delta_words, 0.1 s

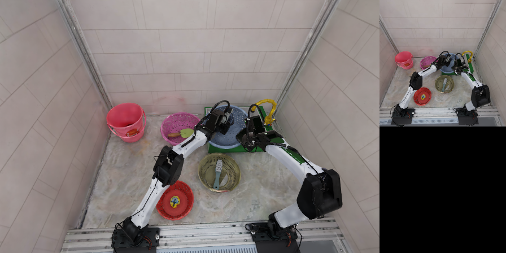R 274 735 535, -10 81 58, -67 -49 56, 12. L 216 739 665, 59 42 69, -74 -6 67, 32. Camera 909, 0 76 65, 100 -1 0

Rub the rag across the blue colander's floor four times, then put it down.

R left 2 up 12 away 25 tipaway 2 ccw 1 tipleft 1 close 12 L left 2 down 25 near 33 tipnear 12 cw 2 tipleft 2 close 32
